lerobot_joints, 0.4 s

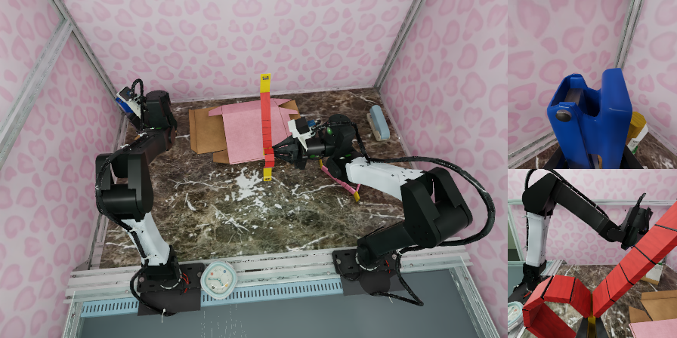R joints 22 81 41 40 -68 -1, 260 -28 259, -1 100 0, 100 1 0, 5. L joints -3 106 71 17 -52 -22, 502 410 217, 62 76 -20, 79 -61 12, 39. Camera -164 39 869, 52 -2 -85, -8 -100 -3
{"right_j1.pos": 22.3, "right_j2.pos": 81.5, "right_j3.pos": 40.9, "right_j4.pos": 39.7, "right_j5.pos": -68.2, "right_j6.pos": -1.1, "right_grip.pos": 6, "left_j1.pos": -2.5, "left_j2.pos": 106.2, "left_j3.pos": 70.6, "left_j4.pos": 17.3, "left_j5.pos": -52.4, "left_j6.pos": -21.6, "left_grip.pos": 43}

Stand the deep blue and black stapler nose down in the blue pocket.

{"right_j1.pos": 22.3, "right_j2.pos": 81.5, "right_j3.pos": 40.9, "right_j4.pos": 39.7, "right_j5.pos": -68.2, "right_j6.pos": -1.1, "right_grip.pos": 0, "left_j1.pos": -2.5, "left_j2.pos": 108.6, "left_j3.pos": 70.3, "left_j4.pos": 16.1, "left_j5.pos": -51.6, "left_j6.pos": -22.2, "left_grip.pos": 0}
